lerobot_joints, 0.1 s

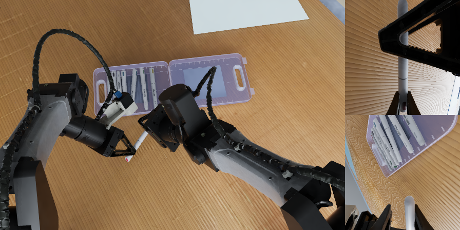R joints 33 102 59 -3 -15 78, 361 56 79, 42 59 -69, -44 -53 -72, 31. L joints -3 113 78 -69 42 39, 304 101 74, -21 -66 -72, -52 -55 65, 11. Camera 76 22 798, 39 -4 -92, -10 -99 0
{"right_j1.pos": 32.9, "right_j2.pos": 101.7, "right_j3.pos": 59.1, "right_j4.pos": -3.1, "right_j5.pos": -15.5, "right_j6.pos": 77.5, "right_grip.pos": 34, "left_j1.pos": -3.0, "left_j2.pos": 112.8, "left_j3.pos": 78.2, "left_j4.pos": -69.1, "left_j5.pos": 41.9, "left_j6.pos": 38.6, "left_grip.pos": 12}

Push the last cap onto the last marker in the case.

{"right_j1.pos": 32.1, "right_j2.pos": 95.6, "right_j3.pos": 55.7, "right_j4.pos": -7.5, "right_j5.pos": -12.7, "right_j6.pos": 75.0, "right_grip.pos": 34, "left_j1.pos": -3.2, "left_j2.pos": 113.8, "left_j3.pos": 80.7, "left_j4.pos": -71.6, "left_j5.pos": 40.4, "left_j6.pos": 35.2, "left_grip.pos": 0}
